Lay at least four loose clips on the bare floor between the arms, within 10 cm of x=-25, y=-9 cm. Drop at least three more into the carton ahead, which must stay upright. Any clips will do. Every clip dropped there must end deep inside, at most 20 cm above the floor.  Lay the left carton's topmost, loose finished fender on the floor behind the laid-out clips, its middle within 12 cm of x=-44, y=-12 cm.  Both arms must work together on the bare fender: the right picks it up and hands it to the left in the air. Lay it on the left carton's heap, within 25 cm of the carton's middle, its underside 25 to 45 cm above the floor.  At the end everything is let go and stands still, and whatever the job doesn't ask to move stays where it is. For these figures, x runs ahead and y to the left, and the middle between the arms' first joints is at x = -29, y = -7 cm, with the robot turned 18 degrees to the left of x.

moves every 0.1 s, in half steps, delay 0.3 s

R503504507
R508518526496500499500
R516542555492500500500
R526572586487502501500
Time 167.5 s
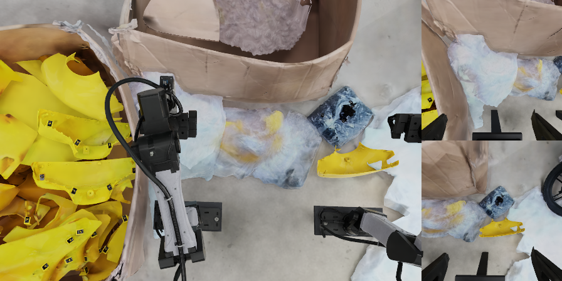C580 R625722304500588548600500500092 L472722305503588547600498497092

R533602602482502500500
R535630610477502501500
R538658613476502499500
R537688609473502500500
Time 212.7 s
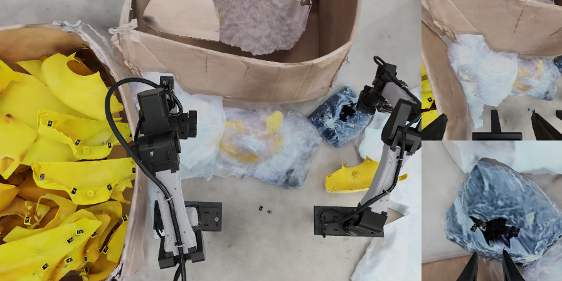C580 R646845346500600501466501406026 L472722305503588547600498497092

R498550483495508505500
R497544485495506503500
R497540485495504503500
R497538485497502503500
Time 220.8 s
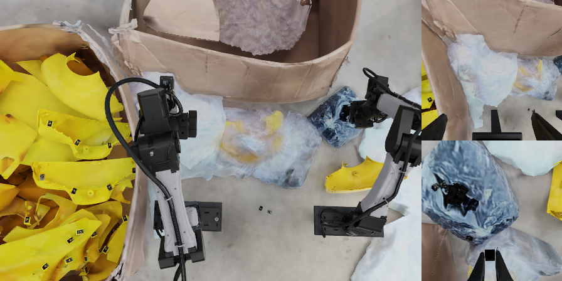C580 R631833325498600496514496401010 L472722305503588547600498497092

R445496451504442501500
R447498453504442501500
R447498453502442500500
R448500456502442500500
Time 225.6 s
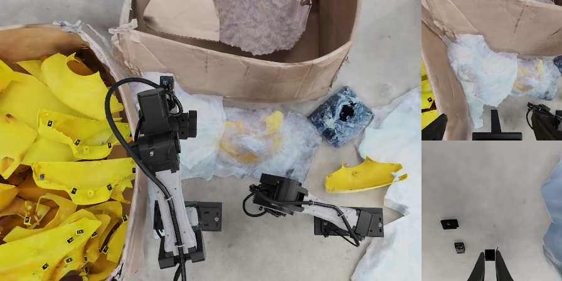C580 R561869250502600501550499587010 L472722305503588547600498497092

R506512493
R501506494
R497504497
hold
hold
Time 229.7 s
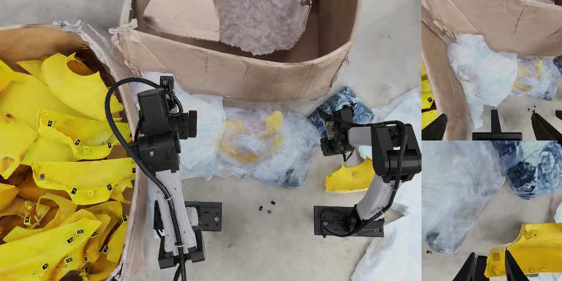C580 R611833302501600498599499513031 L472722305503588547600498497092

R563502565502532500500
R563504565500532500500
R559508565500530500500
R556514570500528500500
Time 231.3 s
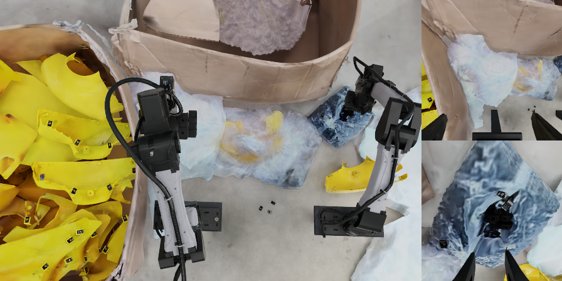C580 R638847345501600498597499474031 L472722305503588547600498497092

R516516503
R515516505
R515514505
R516514503
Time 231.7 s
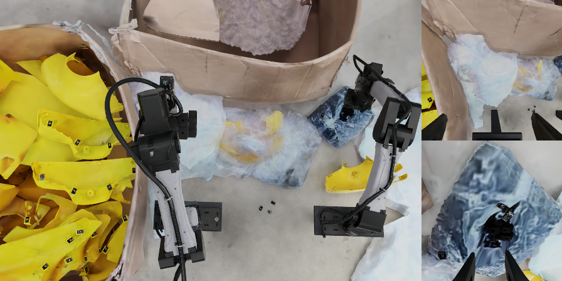C580 R639850347501600499596499474031 L472722305503588547600498497092

R514508501
R515504499
R515500499
R513498499
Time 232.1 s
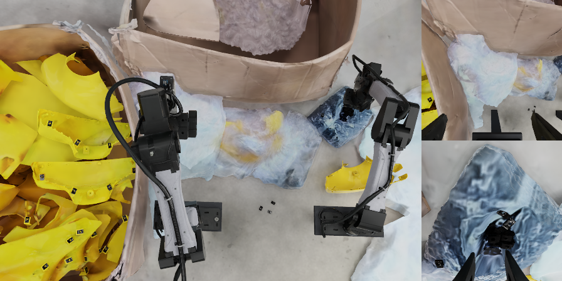C580 R639852348501600499596499474031 L472722305503588547600498497092

R513500497
R513500497
R511500498
R506500499
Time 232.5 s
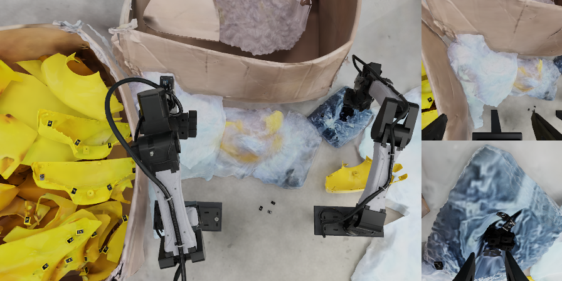C580 R639852348501600499596499473031 L472722305503588547600498497092

hold
hold
hold
R499504496500502500500
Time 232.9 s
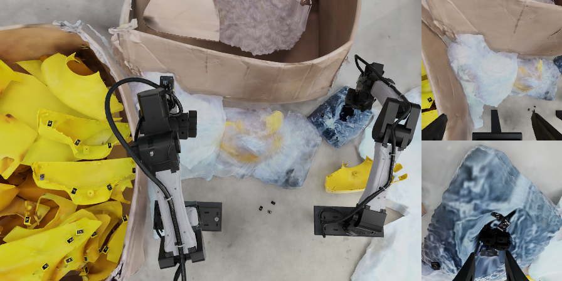C580 R641852348501600498596499472031 L472722305503588547600498497092

R498508491
R496514489
R496520489
R495522485
R495526485
R496522489
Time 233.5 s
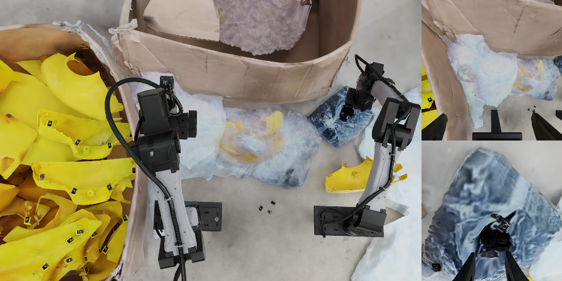C580 R641853348501600499596499471031 L472722305503588547600498497092

R497518493
R499514496
R500508500
R500504502
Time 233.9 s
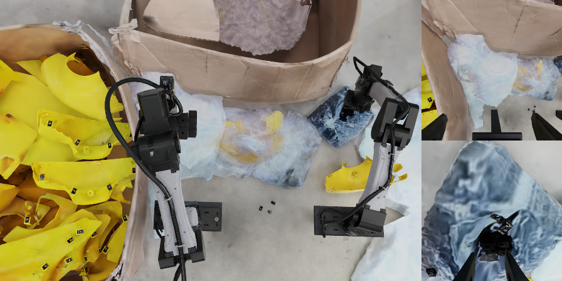C580 R640856346500600497596499471031 L472722305503588547600498497092

R501500504
R501500504
hold
hold
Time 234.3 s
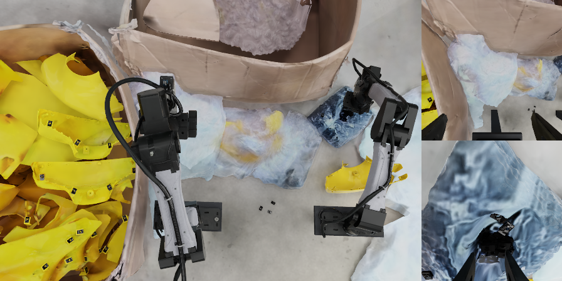C580 R640857346500600497596499471031 L472722305503588547600498497092

hold
R498506498
R498512498
R498512498
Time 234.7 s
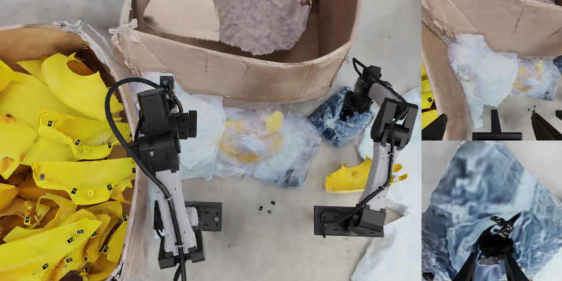C580 R640857347501600498596499471031 L472722305503588547600498497092

R499510496
R500504500498500500480
R500500502500500500480
R501500504500500500490
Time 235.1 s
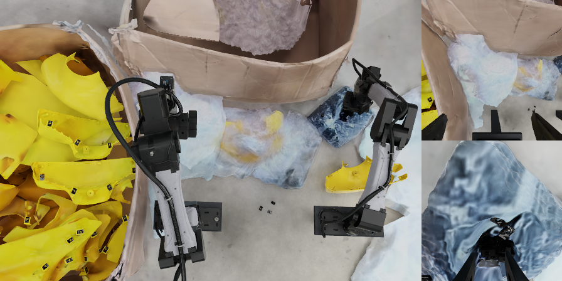C580 R640858346500600497596499471031 L472722305503588547600498497092

hold
hold
hold
R503480513504500499506
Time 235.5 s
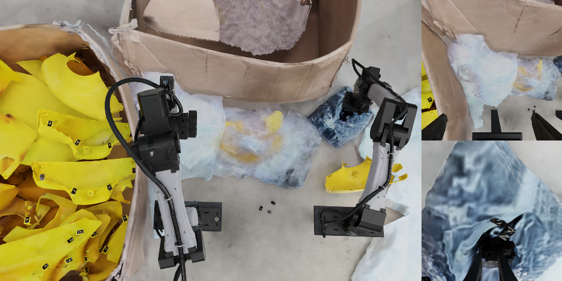C580 R640859347501600498596499471016 L472722305503588547600498497092

R506460528509500498500
R508446537511500496500
R510434545515500497500
R511406543515500497500
R510378539513500497500
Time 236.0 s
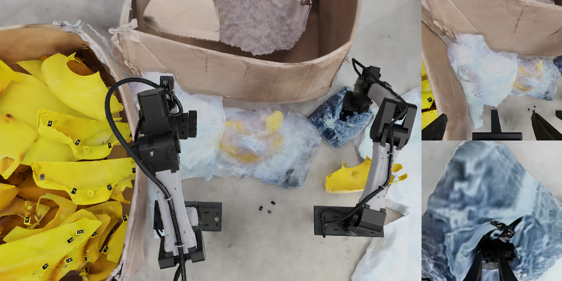C580 R640858347501600498596499471016 L472722305503588547600498497092

R503362515506500499500
R495366485498500502500
R496408483
R497446493
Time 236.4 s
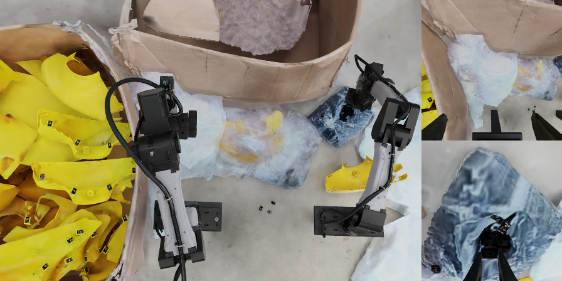C580 R641848349501600499596499471016 L472722305503588547600498497092

R500470500
R500472498
R500470502
R500470502
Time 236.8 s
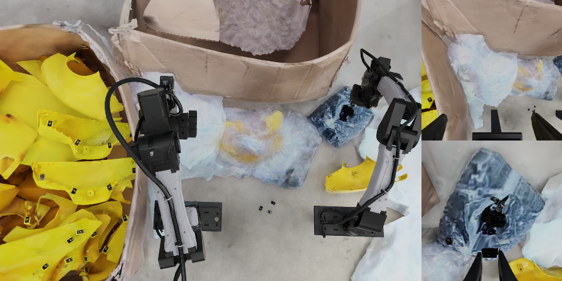C580 R640840347500600496596499471016 L472722305503588547600498497092

R501470506
R502476509
R501486506
hold
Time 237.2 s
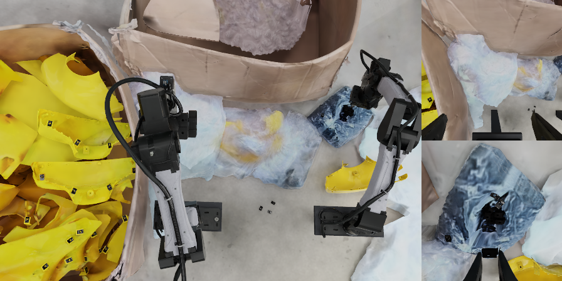C580 R640838346500600497596499471016 L472722305503588547600498497092

R499504496
R499504496
R498504498
hold
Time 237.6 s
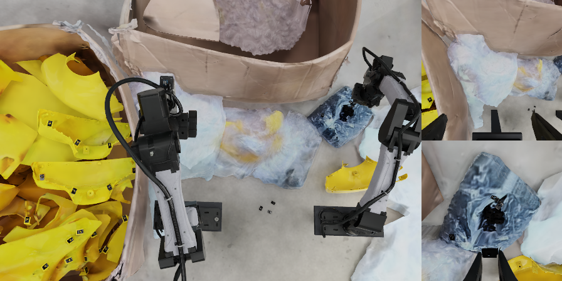C580 R640836347500600498596499471016 L472722305503588547600498497092

hold
R494498474
R485494449498496500500
R479488430500494500500
R476480433504490499500
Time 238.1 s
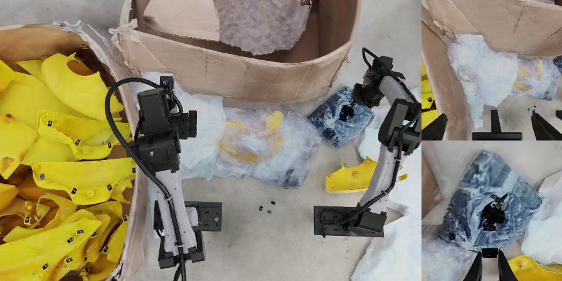C580 R640836345500600497596499471016 L472722305503588547600498497092

R474478433504488499500
R466482433502482498500
R456488433500478498500
R451490436500476498500
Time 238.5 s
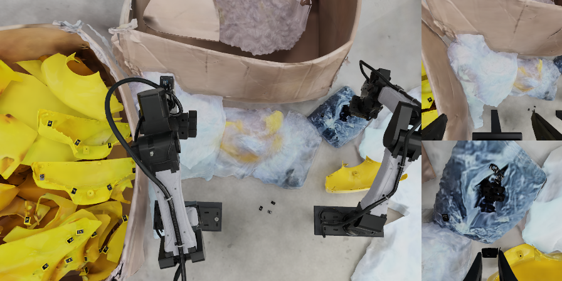C580 R636835332500600497596499472016 L472722305503588547600498497092

R440492439502470498500
R437494443502468498500
R437496443500466498500
R434498446500464498500
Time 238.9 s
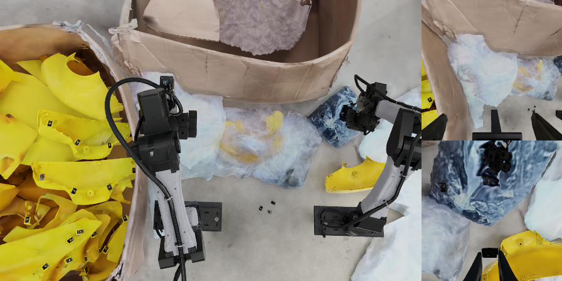C580 R630833319500600497598499480016 L472722305503588547600498497092

R434500448500464498500
R434500448502464498500
R432500448502462498500
R432500448500462500500
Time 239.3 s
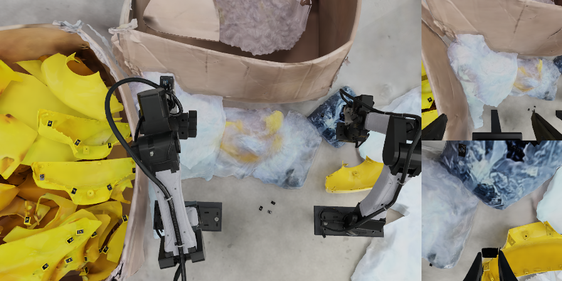C580 R619832309501600497600499496016 L472722305503588547600498497092

R431502450500462500500
R431502452502462498500
R430502447502462498500
R430502447502464500500
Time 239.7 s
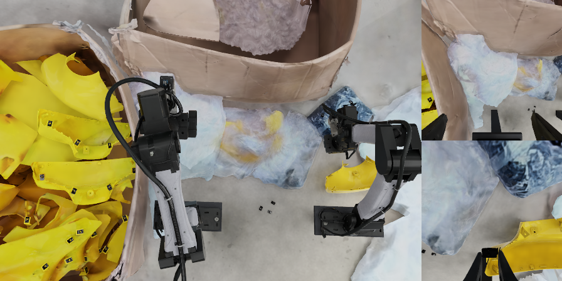C580 R609832299501600497599499514016 L472722305503588547600498497092

R432502448500466500500
R432504448500466500500
R430504447502468500500
R430504445502468500500
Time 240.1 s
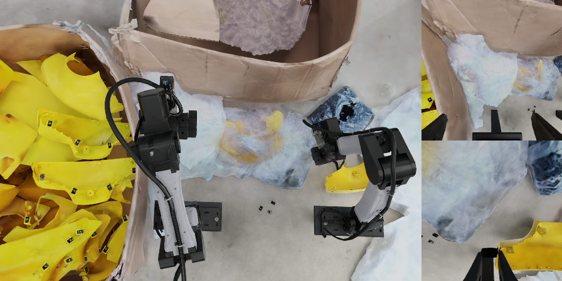C580 R599832291502600498595499531016 L472722305503588547600498497092

R430502445502470500500
R432502446502470500500
R432504446502472500500
R432506446500472500500
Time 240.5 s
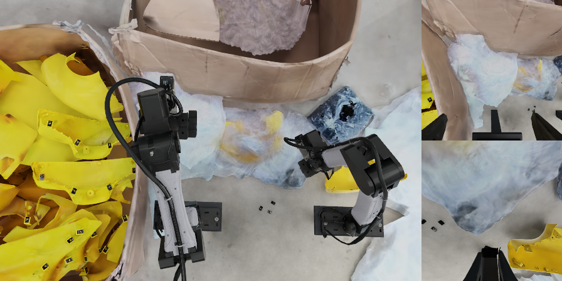C580 R586832280502600498586499551016 L472722305503588547600498497092

R432508446500472500500
R434516446500474500500
R434526446500474500500
R434536448500476500500
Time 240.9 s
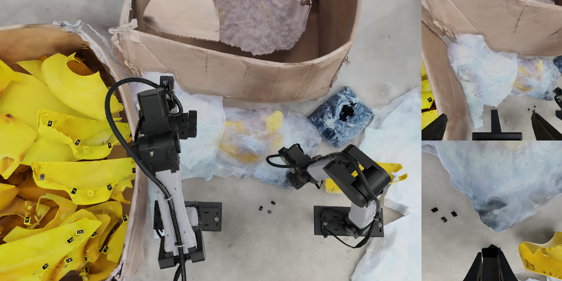C580 R575832271502600499575499566016 L472722305503588547600498497092

R441552452500478498500
R446564455500480498500
R454572457498480498500
R466578462499482496500
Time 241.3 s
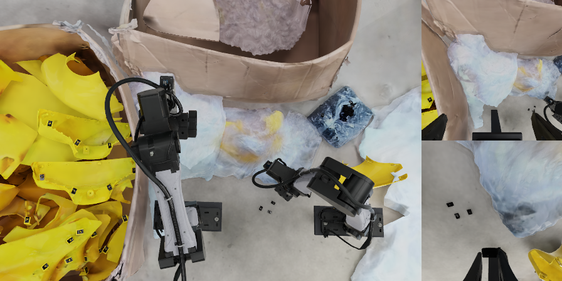C580 R565836263501600500564499577016 L472722305503588547600498497092

R471586467500484498500
R476588470500486498500
R484588472499488496500
R487582477499490496500
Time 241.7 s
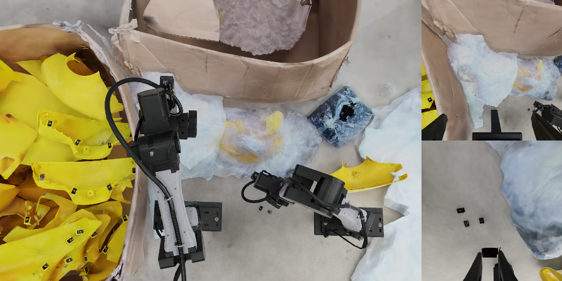C580 R557847257501600500556499583016 L472722305503588547600498497092

R488574481501490496500
R492562482500492498500
R497554485500494498500
R502548490
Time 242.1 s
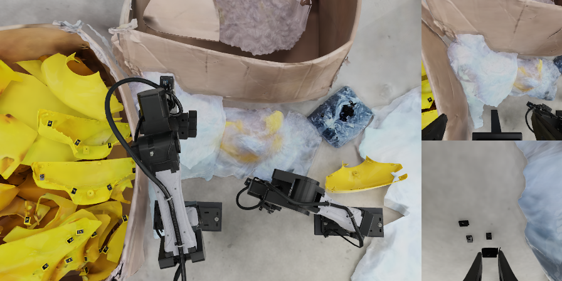C580 R554859254501600500551499586016 L472722305503588547600498497092

R506544491
R506538491
R506536491
R506536491
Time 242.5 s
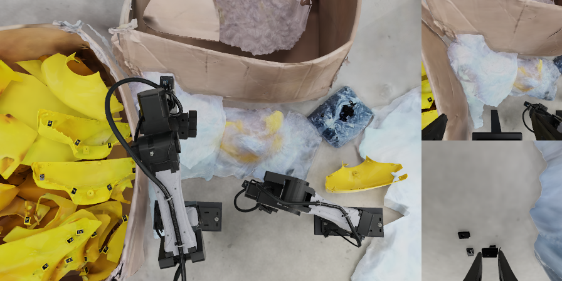C580 R553864253501600500550499586016 L472722305503588547600498497092

R506536491
R508534490499496496500
R508528490501496496500
R506524491
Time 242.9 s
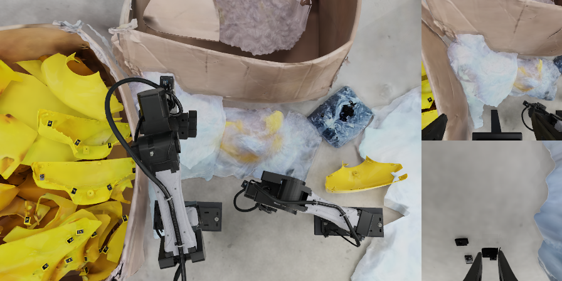C580 R553867253501600500550499586016 L472722305503588547600498497092

R508522492
R508520492
R510520492
R510520492
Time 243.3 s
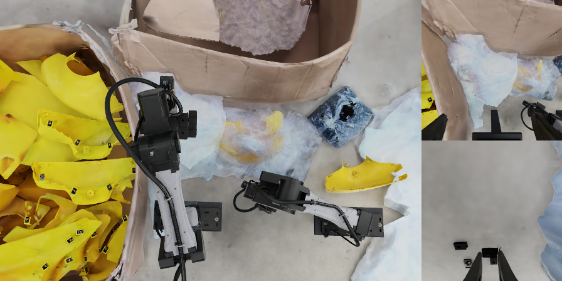C580 R553868253501600500550499586016 L472722305503588547600498497092

R510516494
R503508497
hold
hold
hold
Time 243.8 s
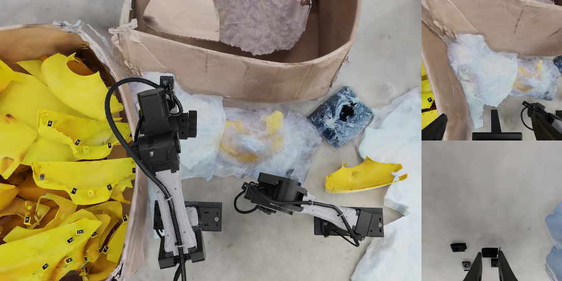C580 R554871252503600500549499587016 L472722305503588547600498497092

hold
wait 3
R502500502500500500515
R502500502500500500515
R502500502500500500509
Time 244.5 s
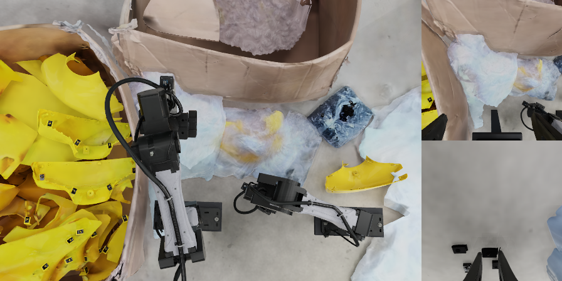C580 R554871252502600500549499587016 L472722305503588547600498497092

hold
hold
hold
R502470500
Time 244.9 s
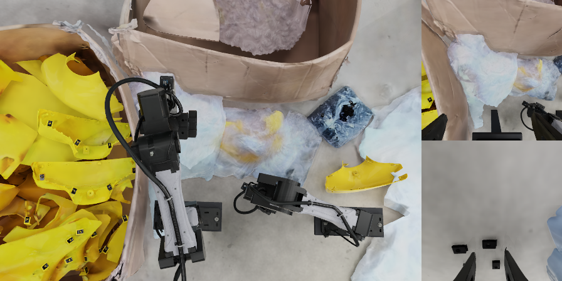C580 R554871252502600500549499587030 L472722305503588547600498497092

R502440500
R506394512500512502500
R500362527501524504500
R503354542502540509500
R512360548504550509500
R528384547503554507500
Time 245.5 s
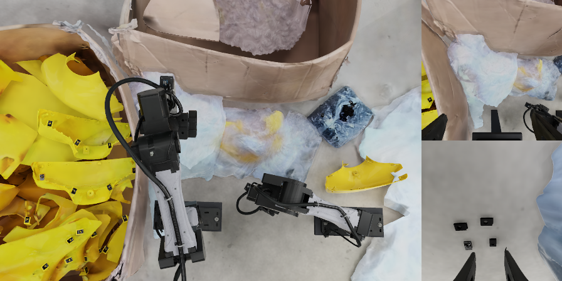C580 R558859252506600499551498586030 L472722305503588547600498497092

R536406549503556505500
R542434550502556502500
R548450552502556502500
R550464550502556502500
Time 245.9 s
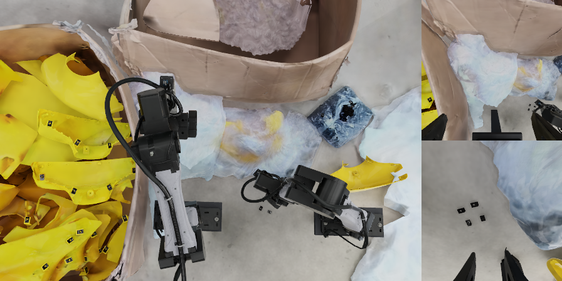C580 R561839260503600499572498569030 L472722305503588547600498497092

R553470549502556502500
R551480546502554502500
R551484546500554502500
R550488544500554502500
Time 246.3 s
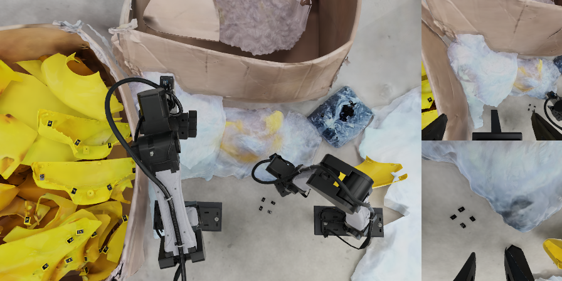C580 R569834269503600499590498545030 L472722305503588547600498497092

R548488543502554502500
R544488543502554502500
R541488544502554502500
R539488546502556502500
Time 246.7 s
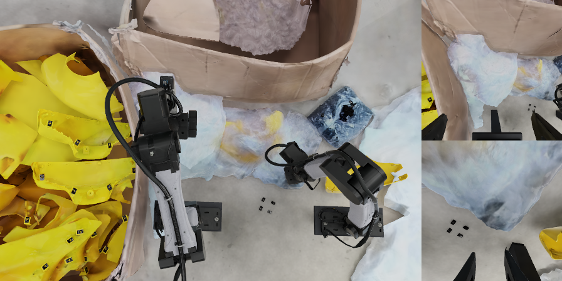C580 R577833276503600498598498520030 L472722305503588547600498497092

R536488551503556503500
R535490553503556503500
R538492550502556502500
R539494548502556502500
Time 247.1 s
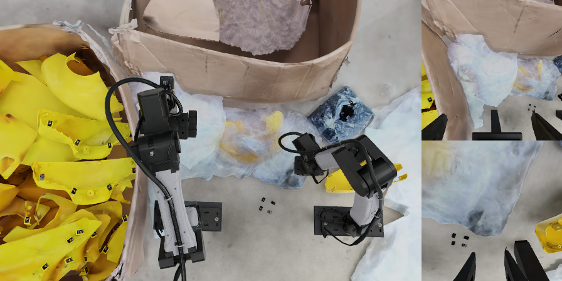C580 R586833283502600497599498488030 L472722305503588547600498497092

R539498544500556502500
R540498542500556502500
R540498542500556502500
R540498542500558502500
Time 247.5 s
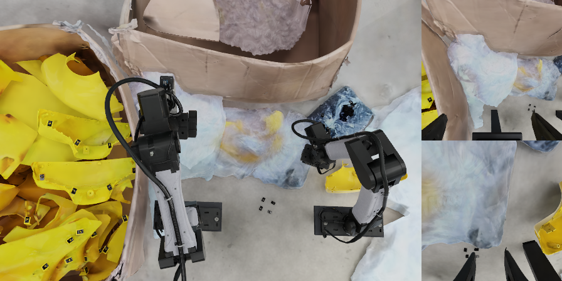C580 R593832291501600499592498460030 L472722305503588547600498497092

R540498542500558502500
R541498544500558502500
R541498544500558502500
R543498545500558502500
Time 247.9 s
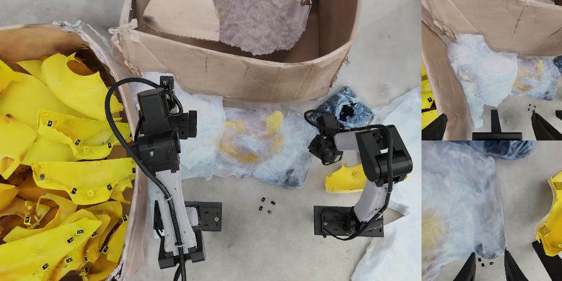C580 R600833298501600499577498436030 L472722305503588547600498497092

R543498545500558502500
R545498547500558502500
R544496549500558502500
R546498549500560502500
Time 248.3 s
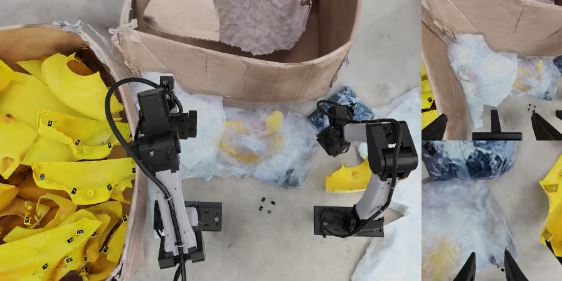C580 R607833305501600498555498417030 L472722305503588547600498497092

R548498552502560502500
R553502555502560502500
R555506557500560502500
R555512564500558502500
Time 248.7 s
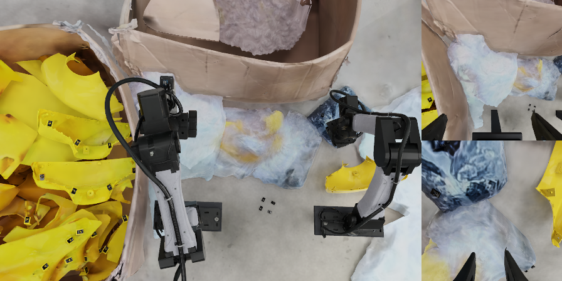C580 R615833313500600498529498404030 L472722305503588547600498497092

R553516565502554502500
R542514550502542502500
R539518548501538504500
R540526552499538504500
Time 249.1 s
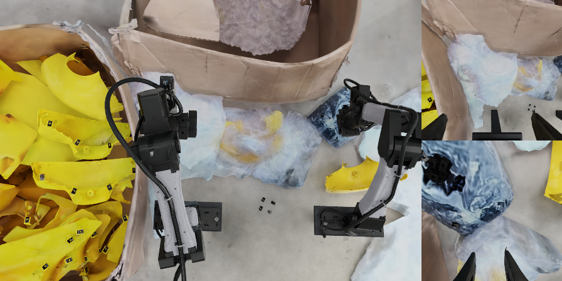C580 R623835322500600498504498400030 L472722305503588547600498497092

R542532561499538504500
R542536559499536504500
R539534556502532502500
R532530548502528502500
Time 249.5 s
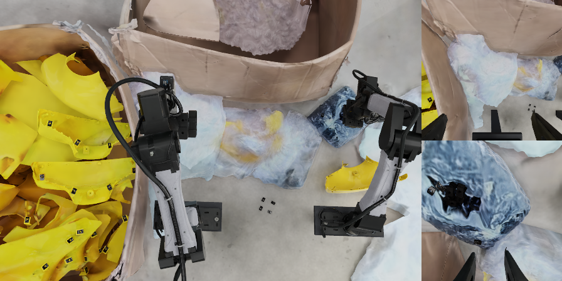C580 R631840333500600498483498401030 L472722305503588547600498497092

R526524539502524502500
R517514524499518504500
R515516518499514504500
R511518513499512504500
